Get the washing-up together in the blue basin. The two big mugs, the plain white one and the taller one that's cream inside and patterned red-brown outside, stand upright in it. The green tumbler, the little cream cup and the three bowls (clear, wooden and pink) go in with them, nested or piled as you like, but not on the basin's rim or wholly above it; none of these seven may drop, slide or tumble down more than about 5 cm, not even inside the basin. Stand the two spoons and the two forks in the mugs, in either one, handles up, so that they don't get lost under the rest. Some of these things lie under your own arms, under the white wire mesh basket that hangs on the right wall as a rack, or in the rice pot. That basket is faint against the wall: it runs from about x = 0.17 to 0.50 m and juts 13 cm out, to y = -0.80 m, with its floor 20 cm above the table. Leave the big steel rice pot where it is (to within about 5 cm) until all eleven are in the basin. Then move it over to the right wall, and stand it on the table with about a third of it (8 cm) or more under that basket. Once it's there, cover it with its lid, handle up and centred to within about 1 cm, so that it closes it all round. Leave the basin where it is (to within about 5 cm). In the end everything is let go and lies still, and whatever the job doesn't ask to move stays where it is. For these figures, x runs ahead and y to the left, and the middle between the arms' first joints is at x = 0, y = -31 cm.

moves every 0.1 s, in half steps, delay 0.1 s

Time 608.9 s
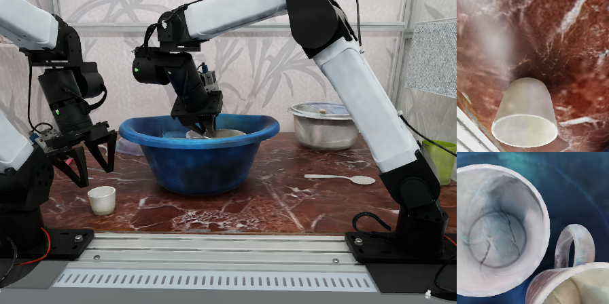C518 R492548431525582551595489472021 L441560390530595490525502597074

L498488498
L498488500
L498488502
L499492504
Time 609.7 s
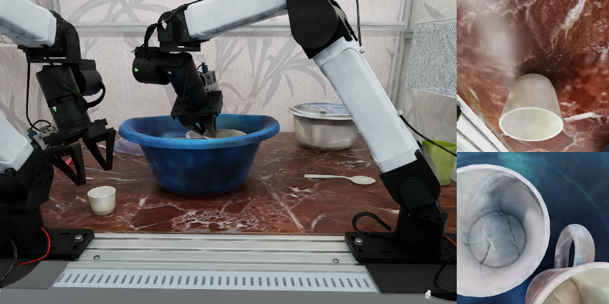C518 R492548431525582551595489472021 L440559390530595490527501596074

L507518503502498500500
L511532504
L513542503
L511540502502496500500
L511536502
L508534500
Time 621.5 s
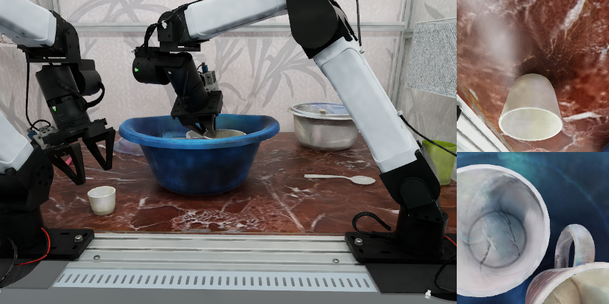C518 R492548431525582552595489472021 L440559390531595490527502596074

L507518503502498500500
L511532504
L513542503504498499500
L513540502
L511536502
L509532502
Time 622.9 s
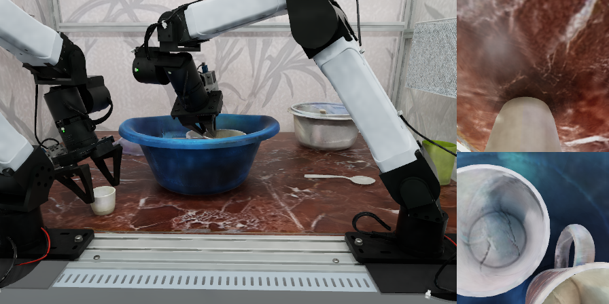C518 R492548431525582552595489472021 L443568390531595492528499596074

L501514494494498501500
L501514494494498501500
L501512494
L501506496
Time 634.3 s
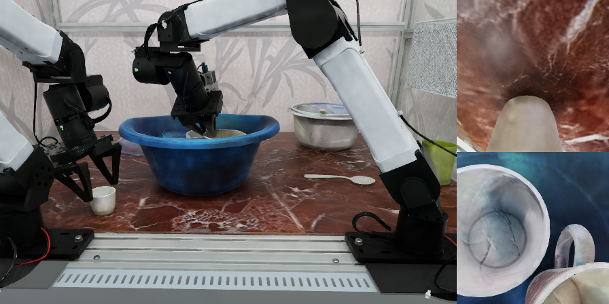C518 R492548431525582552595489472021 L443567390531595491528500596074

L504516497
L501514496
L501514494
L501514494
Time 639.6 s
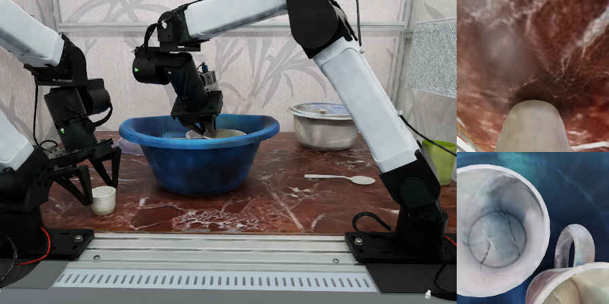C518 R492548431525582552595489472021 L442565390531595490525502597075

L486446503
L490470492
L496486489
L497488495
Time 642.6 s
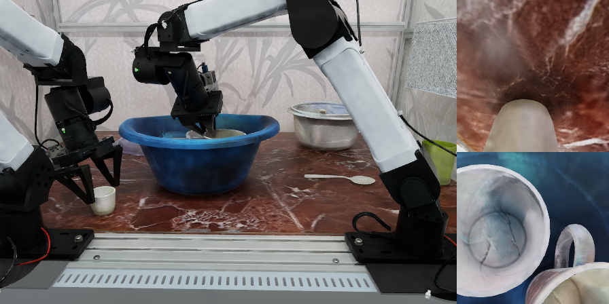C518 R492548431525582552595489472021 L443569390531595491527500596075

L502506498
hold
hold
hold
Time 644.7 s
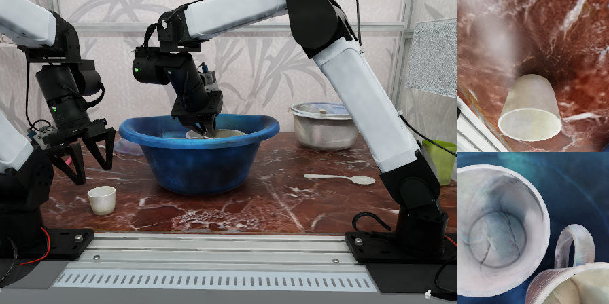C518 R492548431525582552595489472021 L440559390531595490527502596075

L507516503502498500500
L511530504
L513542505504498499500
L511542502
L511538502
L509532502
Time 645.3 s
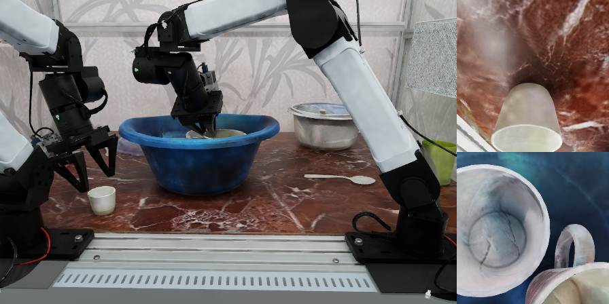C518 R492548431525582552595489472021 L441563390531595491527500596075

L508530498
L507530496498496500500
L507530494
L507530493496498501500
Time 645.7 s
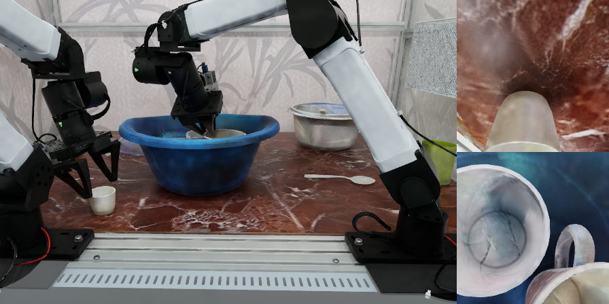C518 R492548431525582552595489472021 L442566390531595492527499596075

L505528493
L505522495
L503516495
L503514495
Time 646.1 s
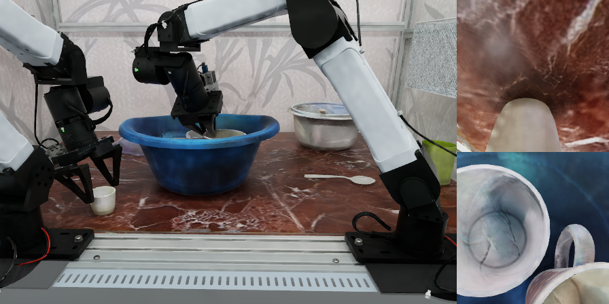C518 R492548431525582552595489472021 L443568390531595492527499596075

L501514494
L501514494
L501512494
L502506498
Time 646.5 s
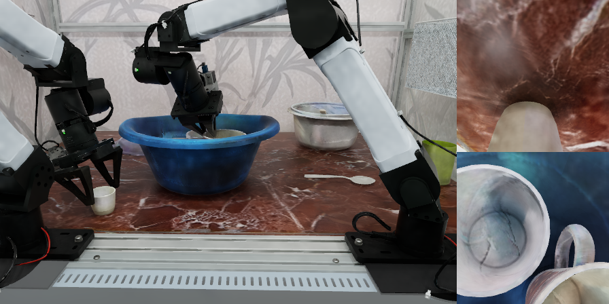C518 R492548431525582552595489472021 L443569390531595491527501596075

hold
hold
hold
hold
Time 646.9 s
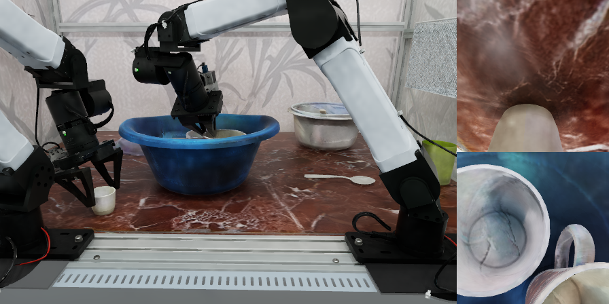C518 R492548431525582552595489472021 L443569390531595491526501597075

hold
L491478496498502500500
L484454493496504501500
L482436500498504500500
L482424510504502499500
L486446503
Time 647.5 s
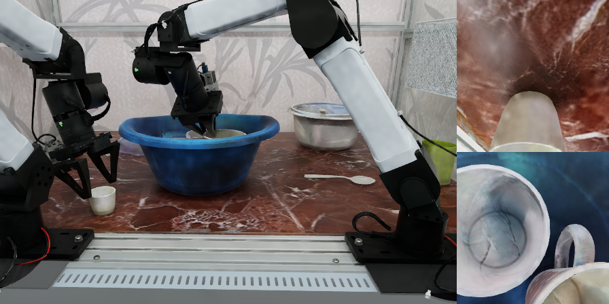C518 R492548431525582552595489472021 L441563391531595491525501597075

L491468494
L494486489
L495488495
L496488501
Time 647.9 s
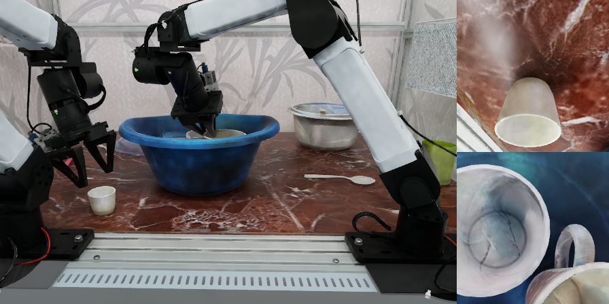C518 R492548431525582552595489472021 L441560390531595490525502597075

L498488502
L499488504
L499492504
L498496502
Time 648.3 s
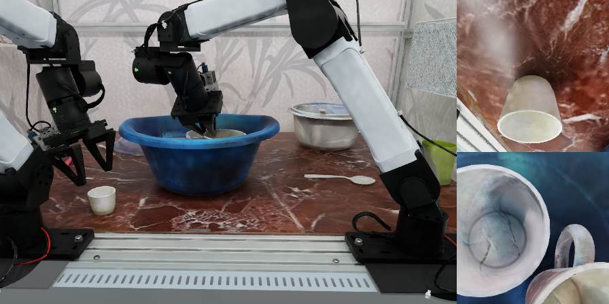C518 R492548431525582552595489472021 L440559390531595490526501596075

hold
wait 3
L507516503
L511530504502498500500
L513542503
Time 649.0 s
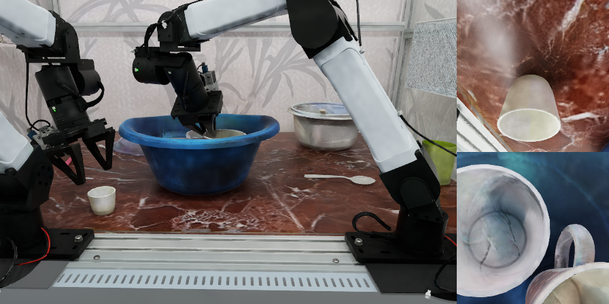C518 R492548431525582552595489472021 L440559391531595491527500596075

L512542500
L510538500
L510532500
L507532496
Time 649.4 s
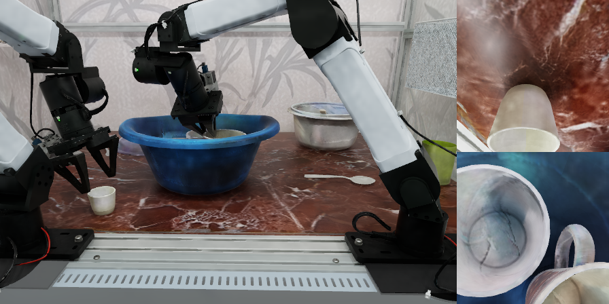C518 R492548431525582552595489472021 L442564391531595492527499596075

L507532494
L507532494
L507532493494498501500
L505528493
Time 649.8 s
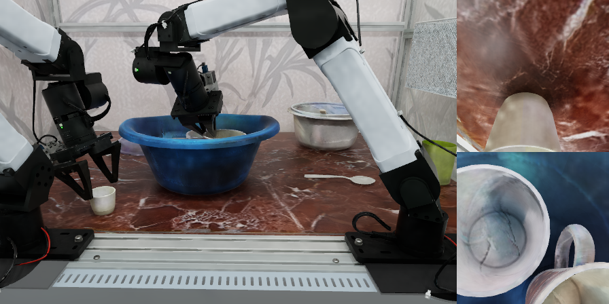C518 R492548431525582552595489472021 L443567390531595492527499596075

L503522495
L503516495
L503514493
L502514491
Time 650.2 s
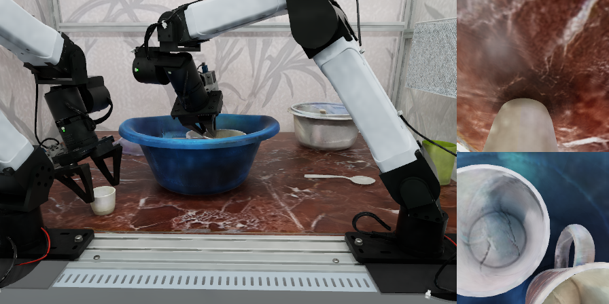C518 R492548431525582552595489472021 L443568391531595492527499596075

L500514492
L501512494
L501508496
L500504500
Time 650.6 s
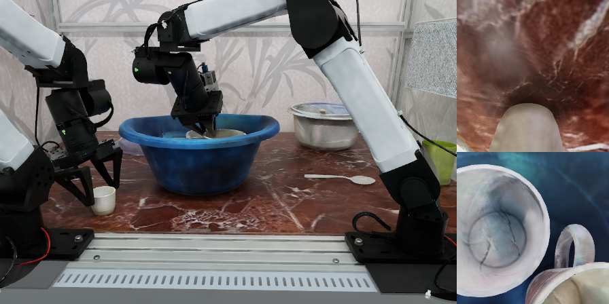C518 R492548431525582552595489472021 L443569390531595490526501596075

L500502500
hold
hold
hold
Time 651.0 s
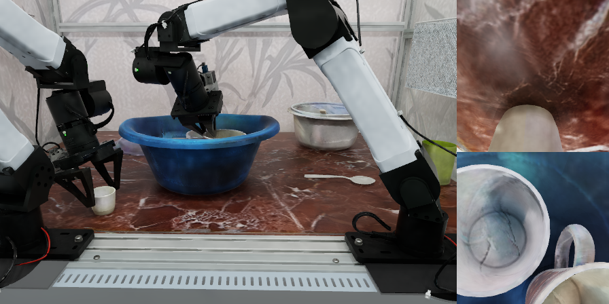C518 R492548431525582552595489472021 L443569390531595491526501597075

L491476496
L484454493498504500500
L482434500500502500500
L482424510
L486446503
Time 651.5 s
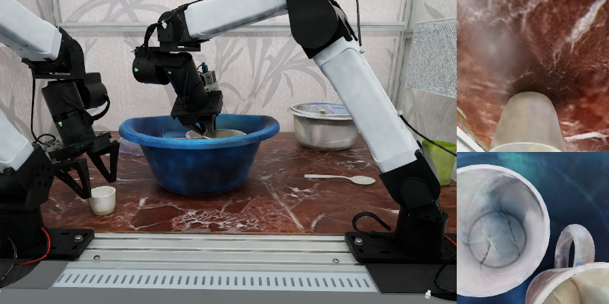C518 R492548431525582552595489472021 L441562391531595492524501597075

L491470494
L495486487
L496490493
L497490496
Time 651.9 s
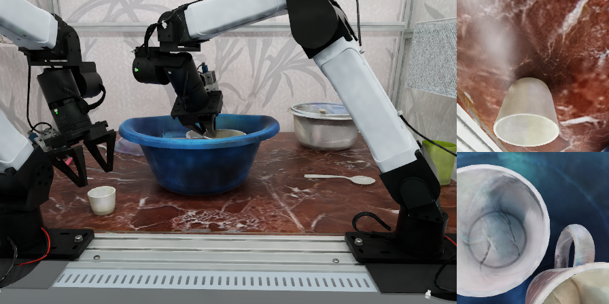C518 R492548431525582552595489472021 L440560390531595490525502597075

L498490500
L498490502
L499492504
L500494502
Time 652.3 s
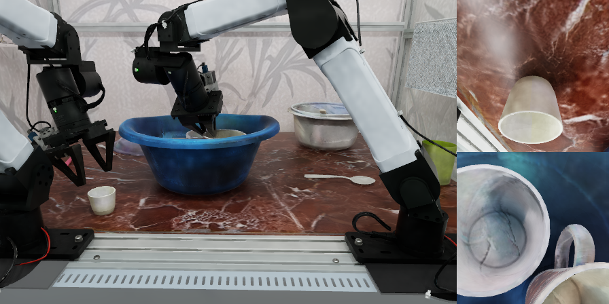C518 R492548431525582552595489472021 L440559390531595489527502596075

hold
hold
hold
hold
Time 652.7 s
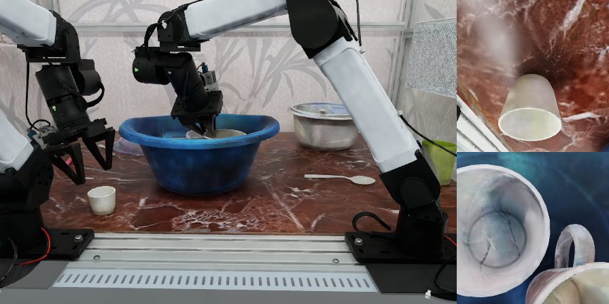C518 R492548431525582552595489472021 L440559390531595490527501596075

hold
L507518503502498500500
L511532504
L513542503504496499500
L511540502
L509536502
L509530502
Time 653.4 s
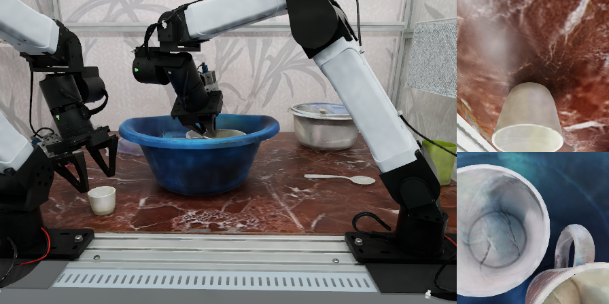C518 R492548431525582552595489472021 L442563390531595491527500596075

L508530498500496500500
L505530497
L505530497498498500500
L505530495
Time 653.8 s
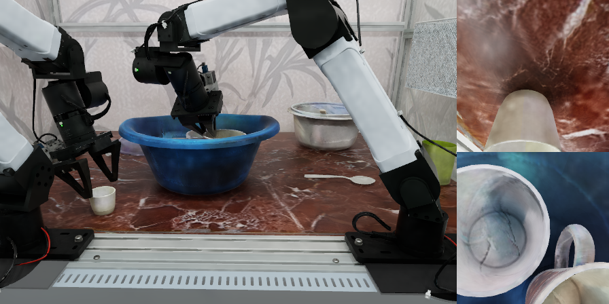C518 R492548431525582552595489472021 L442566390531595492527499596075

L505526495
L503522495
L501518496
L501516494
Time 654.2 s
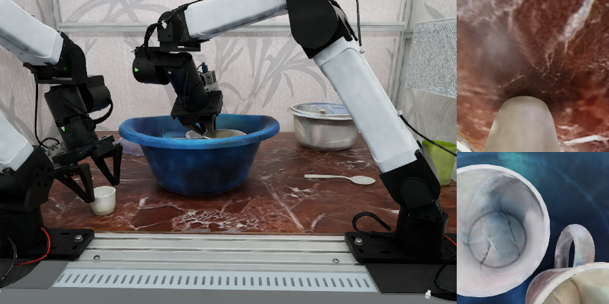C518 R492548431525582552595489472021 L443567390531595492527499596075

L500514492494496501500
L498514492494498501500
L499512494
L500508498
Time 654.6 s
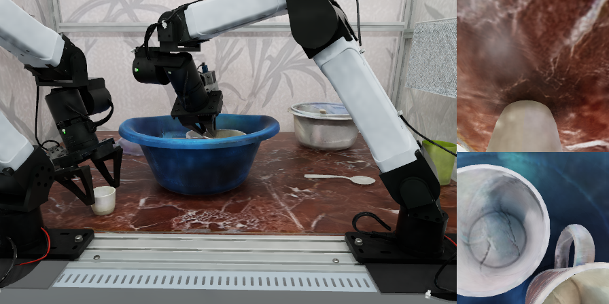C518 R492548431525582552595489472021 L443569390531595490527501596075

hold
hold
hold
hold
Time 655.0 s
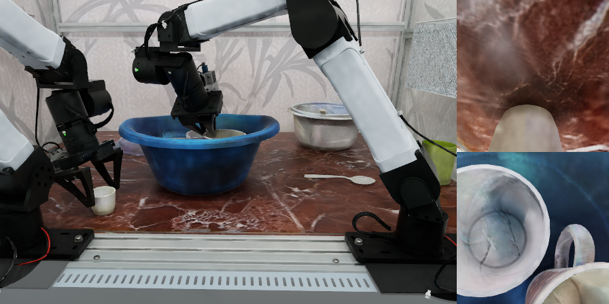C518 R492548431525582552595489472021 L443569390531595491526501596075

hold
L493476495
L484454493496502501500
L482434500498502500500
L480424510504502499500
L486446503
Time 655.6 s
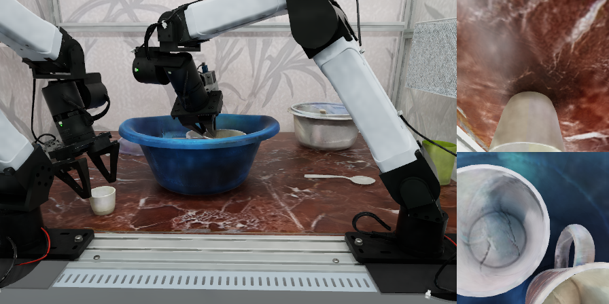C518 R492548431525582552595489472021 L441562391531595491524501597075

L490468492
L496484489
L497488495
L498488500
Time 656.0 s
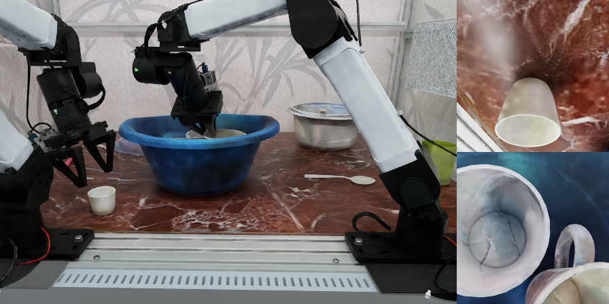C518 R492548431525582552595489472021 L440560390531595490525502597075

L498488502
L498488502
L498492502
hold
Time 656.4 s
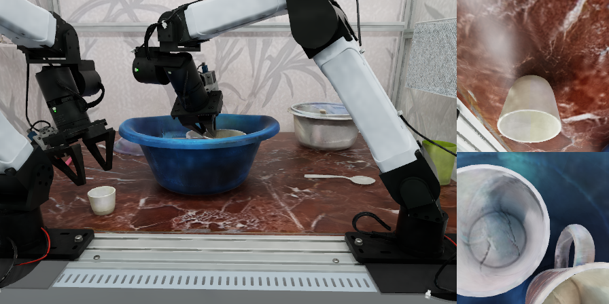C518 R492548431525582552595489472021 L440559390531595491527501596075

hold
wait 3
L507518503
L511532504502496500500
L513542505
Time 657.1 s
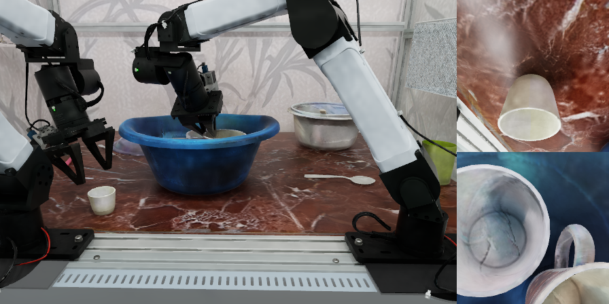C518 R492548431525582552595489472021 L440559391531595492527500596075

L513542502
L511536502
L510534500
L507532496
